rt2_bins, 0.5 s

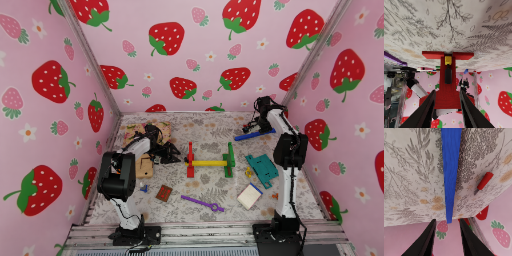R 528 -365 82, 24 -24 -94, 95 23 19, 44. L 337 134 103, 2 -77 -63, 100 3 -1, 44. Camera -107 71 893, 63 -1 -78, -2 -100 0

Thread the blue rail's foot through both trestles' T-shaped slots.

0 132 124 109 130 129 129 134 128 128 128 128 128 128 135
